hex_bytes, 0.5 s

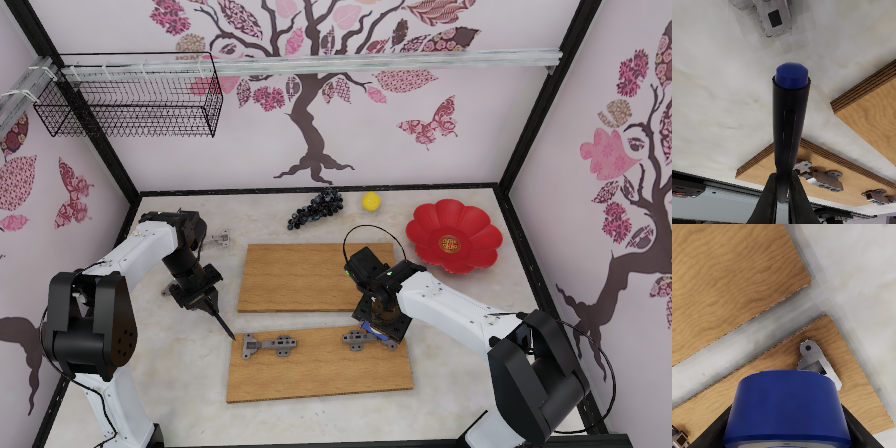R 87 803 378, -1 98 20, 86 11 -50, 64. L -290 806 415, 22 95 -22, 75 -3 66, 8. Camera 891, -1 77 63, 100 1 0

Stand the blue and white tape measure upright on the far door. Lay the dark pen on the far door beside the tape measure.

74B4EA81F89EAE8735C2887AA2F7CA72480D599FFF
